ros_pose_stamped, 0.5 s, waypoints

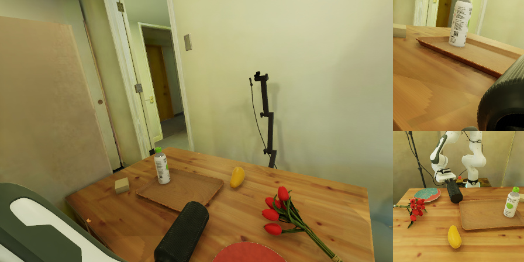R 254 -209 40, 73 57 -36, 66 -73 18, 27. Camera 79 -544 502, 75 60 -28, 59 -80 -13
pose: {position: {x: 0.2544, y: -0.2087, z: 0.0398}, orientation: {x: -0.752, y: -0.342, z: -0.548, w: 0.132}}
gripper: {position: 0.0267}

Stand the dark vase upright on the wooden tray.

pose: {position: {x: 0.2597, y: -0.2069, z: 0.0431}, orientation: {x: -0.717, y: -0.405, z: -0.535, w: 0.189}}
gripper: {position: 0.0167}
